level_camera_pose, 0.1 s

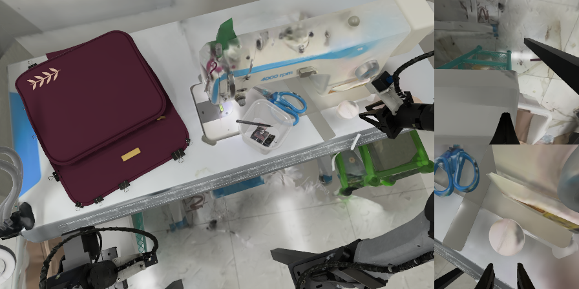R 373 688 307, -46 78 43, 70 2 72, 26. L -258 791 -72, -1 100 3, 31 3 -95, 0. Camera 751, -1 95 31, 100 1 0
R593672327454578543570502572026 L436698232499600503531503405000

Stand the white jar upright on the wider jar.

R593672327454578543570502572030
